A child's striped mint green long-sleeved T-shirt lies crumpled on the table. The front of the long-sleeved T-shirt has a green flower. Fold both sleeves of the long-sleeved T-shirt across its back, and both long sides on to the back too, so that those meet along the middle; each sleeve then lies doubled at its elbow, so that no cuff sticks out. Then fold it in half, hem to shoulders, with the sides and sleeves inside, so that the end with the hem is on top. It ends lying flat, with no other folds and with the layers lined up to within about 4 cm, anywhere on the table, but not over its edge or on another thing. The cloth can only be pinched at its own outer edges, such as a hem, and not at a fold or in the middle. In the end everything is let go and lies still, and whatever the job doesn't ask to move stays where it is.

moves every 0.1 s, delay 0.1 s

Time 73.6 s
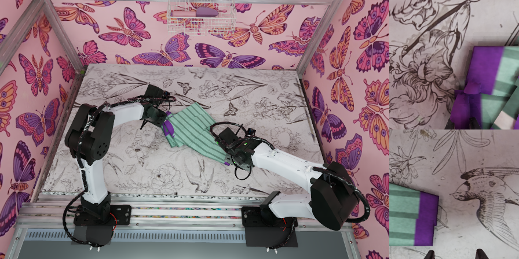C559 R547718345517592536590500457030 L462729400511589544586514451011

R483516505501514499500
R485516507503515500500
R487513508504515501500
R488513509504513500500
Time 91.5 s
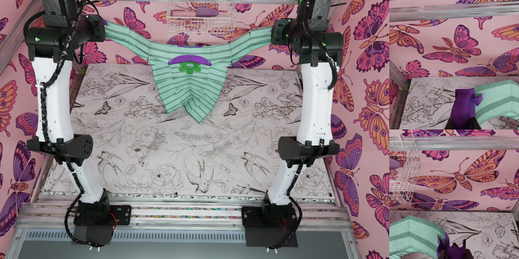C559 R567616409500546589600501500011 L426616411502544590600501498011

R500503499 L500503500
R500502499 L500502500
L500502500
L500502500
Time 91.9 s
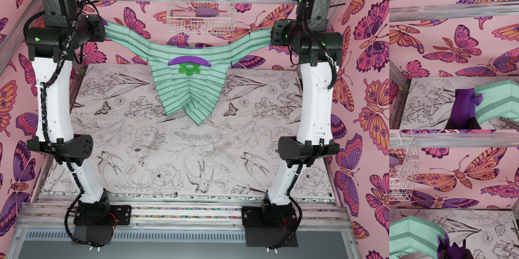C559 R567618409500547588600501500011 L426616411502544590600501498011

R500498499 L500502500
R500498499
R500498499
R500498499
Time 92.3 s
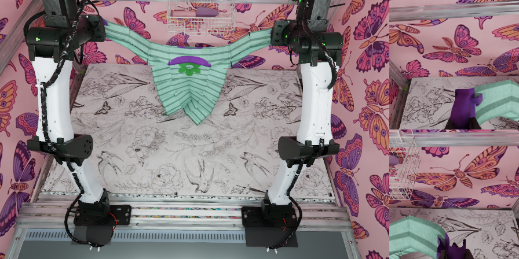C559 R567618409500547588600501500011 L426616411502545590600501498011

R500498499
R500498499
R500498499
R500498499
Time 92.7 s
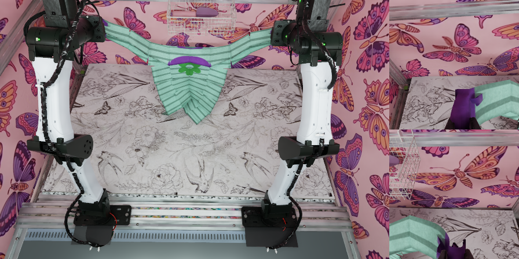C559 R567618409500547588600501500011 L426617411502545589600501498011

R500498499
R500498499
R500497499
R500497499
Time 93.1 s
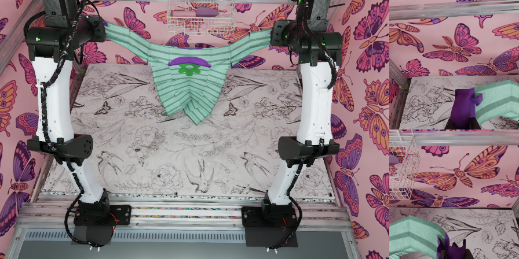C559 R567618409500548588600501500011 L426617411502545589600501498011

R500497499
R500497499
R500497499
R500497499
R500497499
R500498499
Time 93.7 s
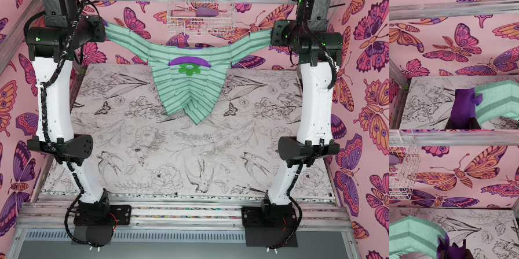C559 R567618409500547588600501500011 L426617411502545589600501498011

R500498500
hold
hold
hold
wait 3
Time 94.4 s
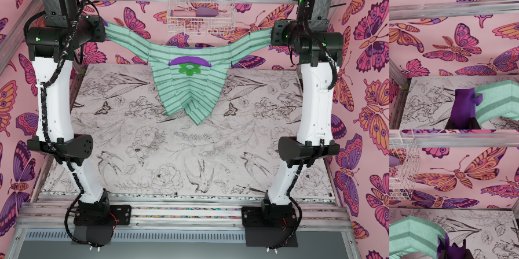C559 R567617409500547588600501500011 L426617411502545589600501498011

hold
hold
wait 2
R507494507504501500490 L494492505504501500490
R514486513509500500490 L487485511508501500490
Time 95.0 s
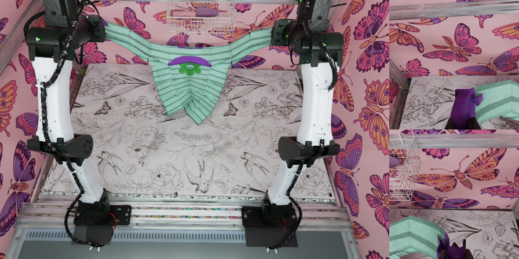C559 R567617409500546589600501500011 L426617411502545589600501498011

R520480518512500500490 L481477517513500500490
R521477521514500500490 L481471520516501501490
R518473521516499500490 L483467521518502501490
R517474523516498499490 L484467522518503501490
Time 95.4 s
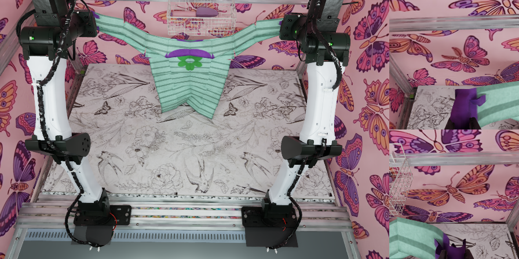C559 R575610413502535594600501498011 L418612416500536593600500500011

R511484519511499499490 L491476518514503501490
R505492514506499499490 L498483512510503501490
R500501511 L504486505507503501490
R500506510 L504488502505502501490
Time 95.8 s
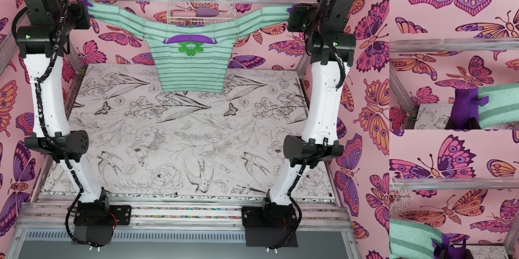C559 R577604416501525597600501499011 L415608420501528596600500499011

R500507509 L503490501504501501490
R501506509 L502491500504501501490
R501507508 L502492500503501501490
R501506506 L502495500
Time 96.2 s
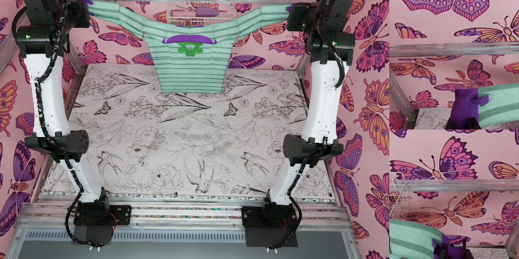C559 R577605417500525597600501500011 L415607421501526597600500499011

R500502502 L502496498
L502497499
R500498499 L502498499
R500498499 L501498499
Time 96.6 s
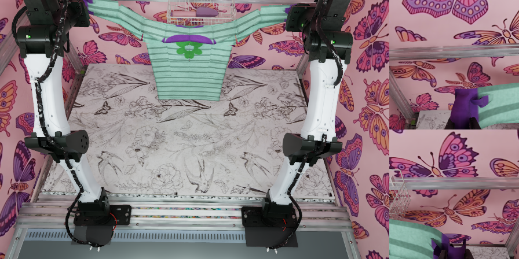C559 R578606418500526596600501500011 L416606421502524597600501498011

hold
hold
L500505501
L500506502
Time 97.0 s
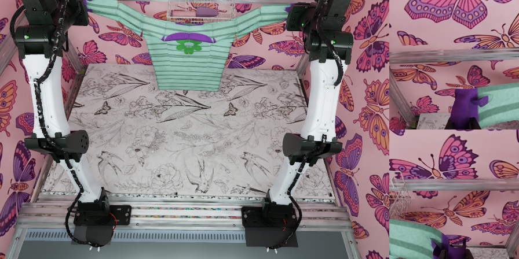C559 R578606418500525597600500500011 L416604420502523597600501498011

L500507502
L500506502
L500505501
L500505501
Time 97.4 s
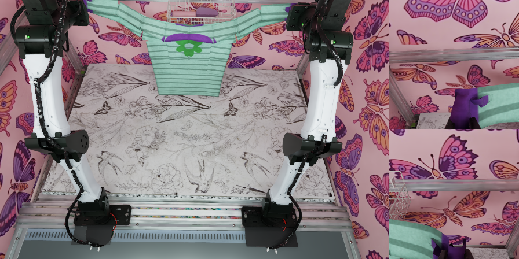C559 R578606418500525597600500500011 L416605421502523597600501498011

L500503500
hold
L500498498
L500497498
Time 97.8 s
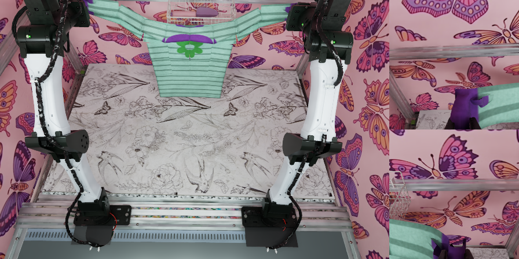C559 R578606418500525597600500500011 L416606421502525597600501498011

L500497498
L500497498
L500497498
L500497498
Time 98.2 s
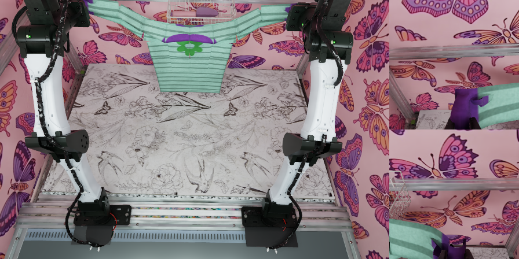C559 R578606418500526597600500500011 L416607421502525597600501498011

L500497498
L500497498
L500497498
L500497498
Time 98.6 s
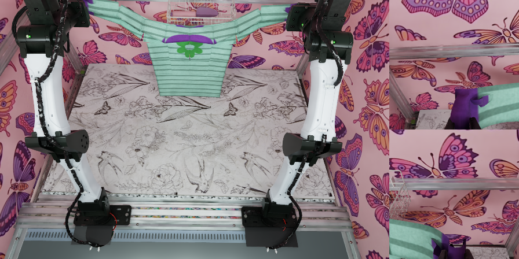C559 R578606418500526597600500500011 L416607421502525597600501498011

L500497498
L500497498
L500497498
L501497499
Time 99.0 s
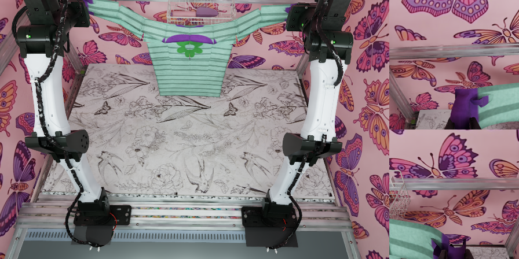C559 R578606418500526597600500499011 L416607421502525597600500498011

L500497499
L500497499
L500498499
hold
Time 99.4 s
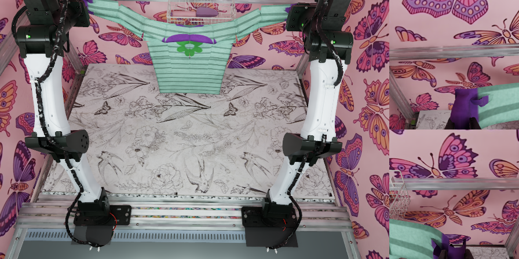C559 R578606418500526597600500499011 L416606421502525597600501498011

hold
hold
hold
hold
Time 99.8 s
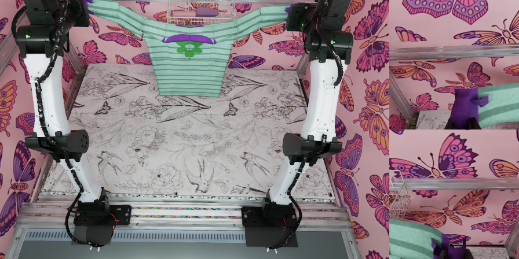C559 R578606418500526597600500499011 L416606421502525597600501498011

hold
hold
hold
hold
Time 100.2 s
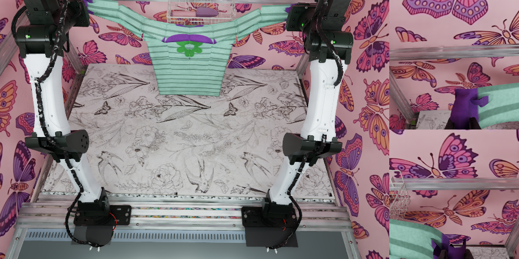C559 R578606418500526597600500499011 L416606421502525597600501498011

hold
hold
hold
hold
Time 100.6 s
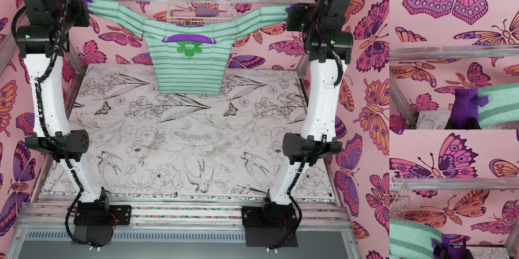C559 R578606418500526597600500499011 L416606421502525597600501498011

hold
hold
hold
hold
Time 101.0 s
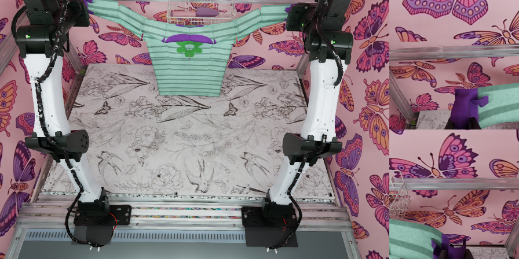C559 R578606418500526597600500499011 L416606421502525597600501498011

hold
hold
hold
hold
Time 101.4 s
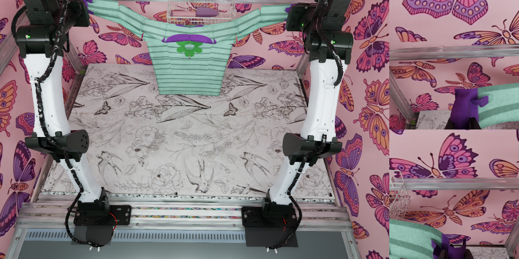C559 R578606418500526597600500499011 L416606421502525597600501498011

hold
hold
hold
hold
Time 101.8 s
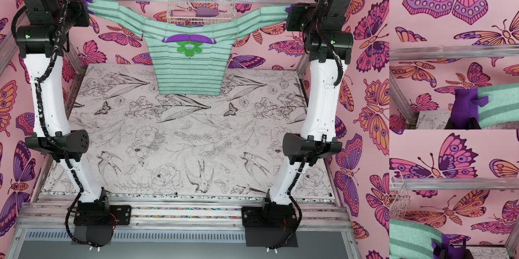C559 R578606418500526597600500499011 L416606421502525597600501498011

hold
hold
hold
hold
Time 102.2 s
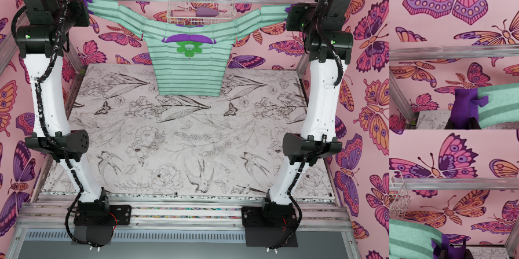C559 R578606418500526597600500499011 L416606421502524597600501498011

hold
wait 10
R500509495495500500490 L500510496495500500490
R500518491490500500490 L500519491490500500490
R500524484487500500490 L500523484487500500490
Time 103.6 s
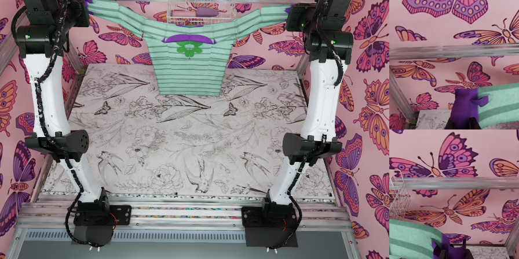C559 R578606418500527596600501499011 L416607420502526597600500498011

R500528479485500500490 L500525478485500500490
R501531475483500500490 L500526475485500500490
R501525468484500500490 L501526473485500500490
R501519463486500500490 L501527473485500501490
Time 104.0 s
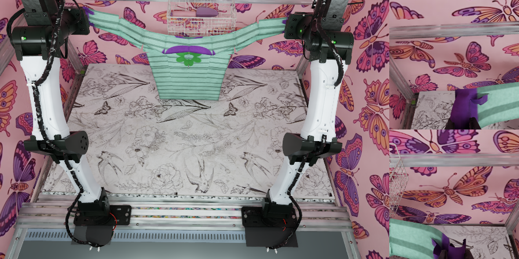C559 R577616414500542591600501500011 L416612412502538592600500498011

R501516461487500500490 L500530475484500501490
R502517461487500500490 L500534478482501501490
R502519463486500500490 L499536479482500500490
R502524465485500500490 L499537478481500500490
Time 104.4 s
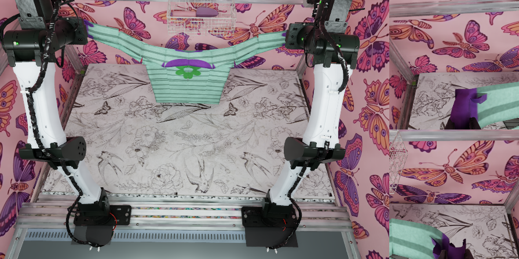C559 R577619405500550586600501499011 L416616405502547588600500497011

R501526466484500500490 L498535477482500500490
R501530464483500500490 L498537473482500501490
R501530461484500500490 L497540470482500501490
R502534458483500500490 L497544469481500501490
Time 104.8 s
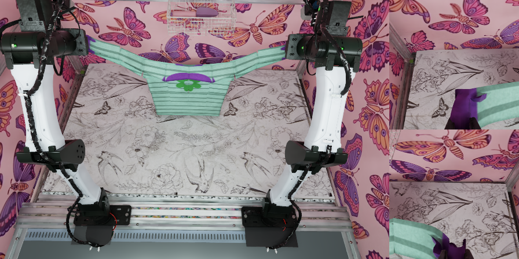C559 R577628396500564577600501499011 L417625396503562579600500497011

R502534458484500500490 L496542470482500501490
R502533460485500500490 L496543472482499501490
R501535461485500500490 L496546472481499501490
R501535462485500500490 L496546472481499501490
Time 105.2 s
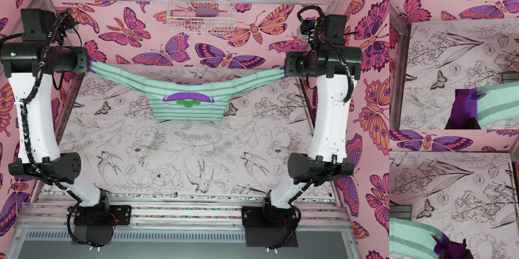C559 R577638386499575566600502499011 L417635386503573569600499496011

R501536462484500500490 L495546471481499501490
R502536461486500499490 L495545470484499501490
R502537460487500500490 L494546469485499501490
R501530466491500500490 L495537475489499501490
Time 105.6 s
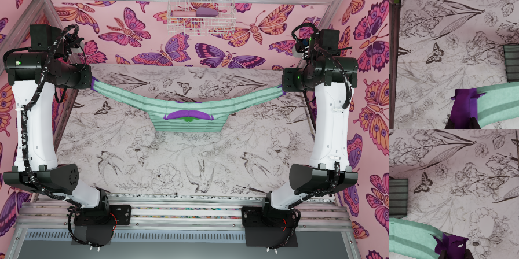C559 R577648377499583556600501499011 L417646377503581558600499496011

R501527469493500500490 L495534478491500502490
R500529470494500500490 L495536479492500502490
R501528472494500500490 L495536481492499501490
R501529471494500500490 L495537480492499501490
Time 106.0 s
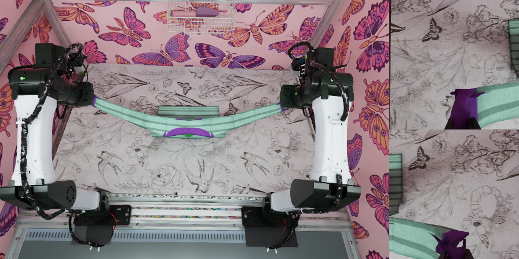C559 R577658368499588548600501499011 L416656368503586551600499496011

R501530471495500500490 L495538479492499501490
R501529473495500500490 L496536480492500501490
R500531472495499500490 L496537479492500501490
R501532473496499500490 L497539479493500501490
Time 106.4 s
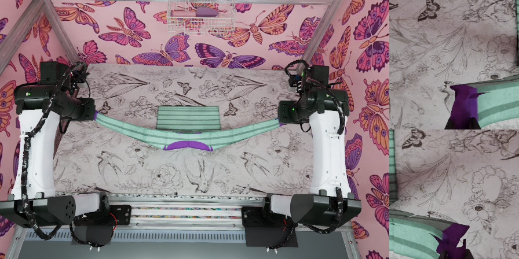C559 R577667360500590543600501498011 L416665361502589546600499497011

R500533473496499500490 L497539480493500501490
R500534473 L497541479495500501490
R499535474 L496541480497500501490
R499535474 L497541479497500501490
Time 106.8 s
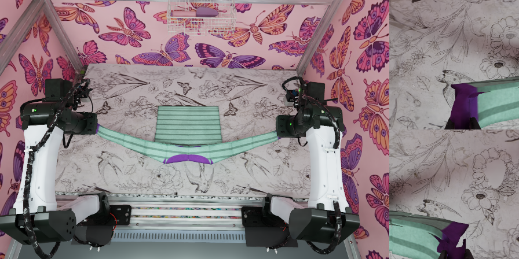C559 R577678351500591541600500498011 L415677352502590544600500497011

R499537474 L498541479497500501490
R499537476 L498542481
R498537477 L497543481496500500490
R497539479 L497545483496500500490
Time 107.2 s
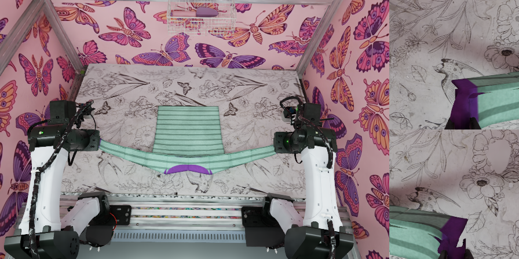C559 R578690343502591540600499497011 L415688345500590544600501498011

R496541481 L499546485497501500490
R496541483 L501545486497501499490
R496542485499499503490 L501546488497501499490
R496543488500499503490 L500546491
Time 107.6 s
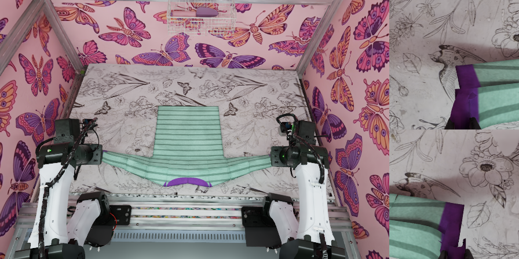C559 R578700338502591541600499497011 L414699340500590544600501498011

R495543489500498503490 L500547492497501499490
R495542493500498503490 L500545494497501499490
R495537497500498502490 L501540498
R495533499501498502490 L501537500
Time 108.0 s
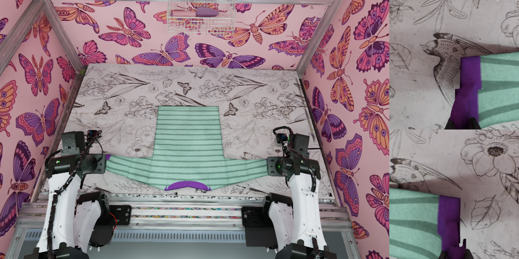C559 R578713335502592540600499497011 L414712338499590543600501498011

R495525499501498502490 L501529500
R496521500 L501524501
R496518501 L501521501
R495518500 L502522500
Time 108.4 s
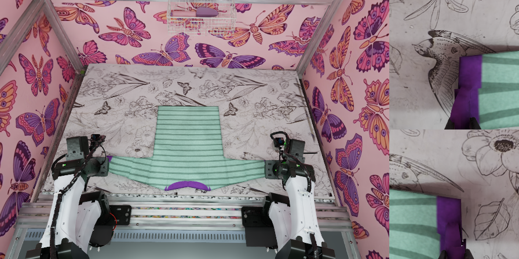C559 R578720336503591542600498497011 L414719339499590545600502498011

R495518498498499503490 L502522498496501498490
R495517497498499503490 L502521497496501498490
R494517496498499503490 L502520497496501498490
R494517496498499503490 L502520496496500498490
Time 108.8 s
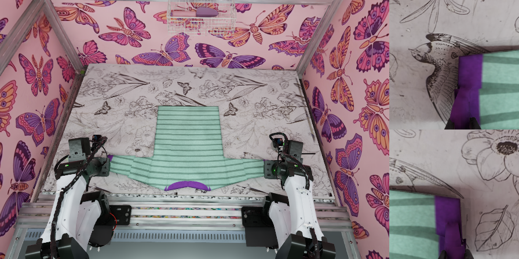C559 R579724337503591542600498497011 L414723340499589546600502497011

R494517496498499503490 L502521495495500498490
R494514495498499503490 L503518494495500498490
R494511494498499503490 L503515494495500498490
R493508494498499503490 L503512493496500498490
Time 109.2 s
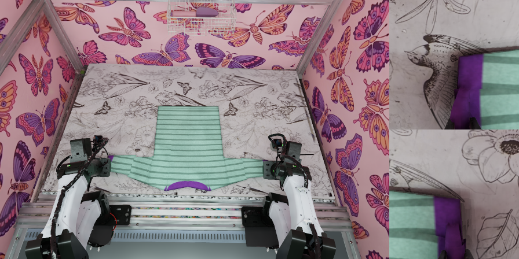C559 R579726338503590543600498497011 L414725341499589546600502497011

R493508493497499503490 L503512492495500498490
R493509492497499503490 L503513491495500498490
R494509491496500503490 L503513491495500498490
R495508492497500503490 L503511492495500498490
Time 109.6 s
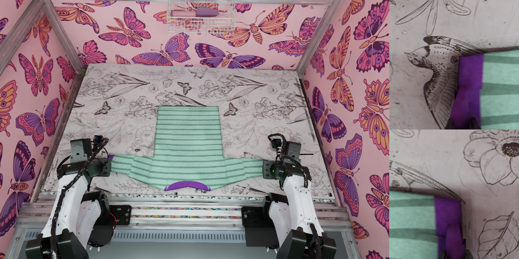C559 R578727338502591542600498498011 L414726341500589545600502497011

R495505494498499503490 L502507495496500499490
R496503495 L502503497
R498501497 L501501498
R499501498
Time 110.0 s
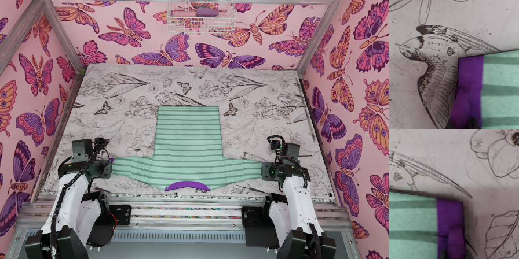C559 R577728337500591542600501498011 L414728340500591542600501497011

hold
hold
hold
hold
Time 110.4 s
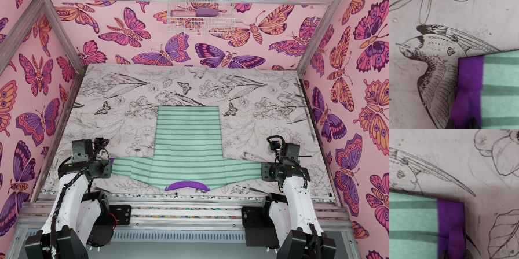C559 R576728337499591541600501499011 L414728340500591542600501498011

hold
hold
hold
hold
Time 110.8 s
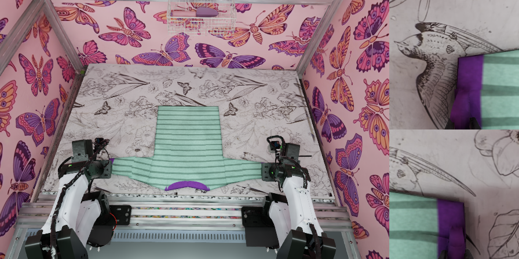C559 R577728336499591541600501499011 L414728339500591542600500498011

hold
L503480491
L508459482
L515441479
L519435479
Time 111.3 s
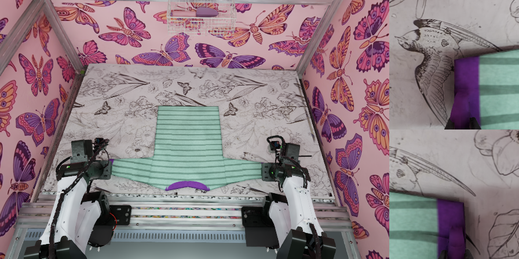C559 R577728336499591541600501499011 L417717337501588547600501495011

L525443479494497499490
L526449482493494500490
L530453488493491501490
L532456493495487502490
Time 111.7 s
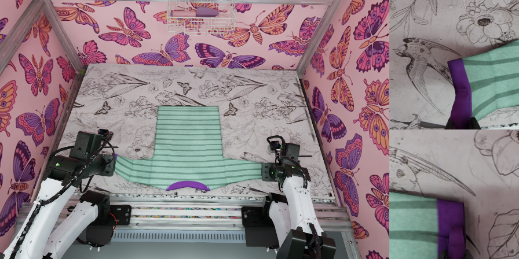C559 R577728336499591541600501499011 L429699333508589545599498486011

L529466497497485502490
L525474500500483502490
L522479502501483502490
L511484503502486502490
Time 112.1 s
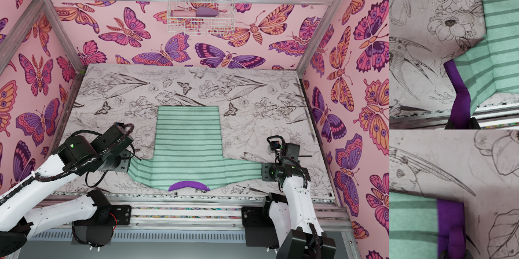C559 R577728336499591541600501499011 L443689331506592540599499487011

L516487505503489503490
L521489505503491504490
L533487505503494505490
L524490506503494503490
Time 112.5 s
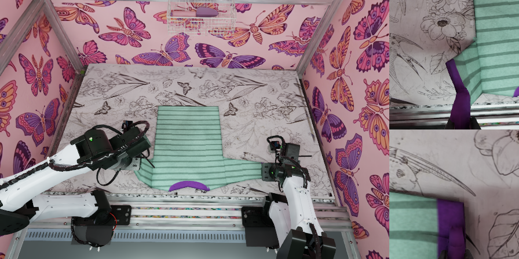C559 R577728336499591541600501499011 L454685330502592539600501493011

L522496507503494505490
L524498505504495505490
L534498506504496507490
L525499506504496506490
